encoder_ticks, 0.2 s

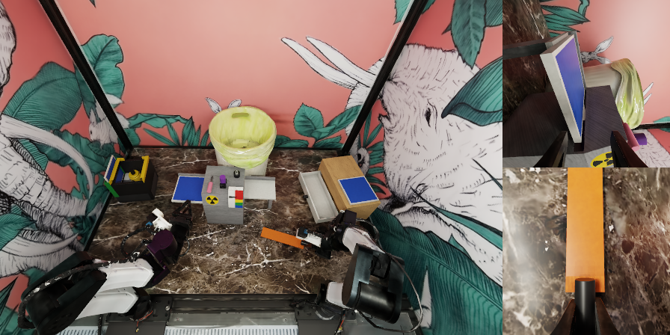R joints -20 78 30 -37 -32 -94, 213 -288 25, 26 47 -84, 95 -30 13, 18. L joints -39 73 6 65 -32 -81, 296 171 166, 99 -15 -4, 1 -16 99, 42. Camera -122 -35 904, 63 -3 -77, -1 -100 3
1820,2934,2385,1630,1684,980,18,1600,2877,2121,2787,1689,1128,42

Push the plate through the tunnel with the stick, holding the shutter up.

1820,2934,2385,1630,1684,980,0,1580,2955,2083,2931,1630,1080,42
